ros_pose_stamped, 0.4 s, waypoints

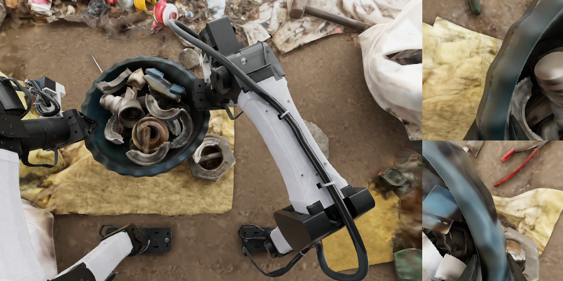R 371 11 212, 17 35 -92, 19 -93 -32, 27. L 301 297 212, 41 -16 -90, 26 -93 28, 27. Camera 141 -2 710, 25 -2 -97, 0 -100 2
right_pose: {position: {x: 0.3705, y: 0.0106, z: 0.2118}, orientation: {x: -0.977, y: -0.078, z: -0.102, w: 0.172}}
right_gripper: {position: 0.0269}
left_pose: {position: {x: 0.3011, y: 0.2974, z: 0.2120}, orientation: {x: 0.962, y: 0.157, z: 0.193, w: 0.114}}
left_gripper: {position: 0.0268}

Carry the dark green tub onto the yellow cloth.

right_pose: {position: {x: 0.4105, y: 0.0738, z: 0.1835}, orientation: {x: -0.960, y: -0.133, z: -0.153, w: 0.193}}
right_gripper: {position: 0.0000}
left_pose: {position: {x: 0.3145, y: 0.3582, z: 0.2015}, orientation: {x: 0.947, y: 0.164, z: 0.268, w: 0.068}}
left_gripper: {position: 0.0000}
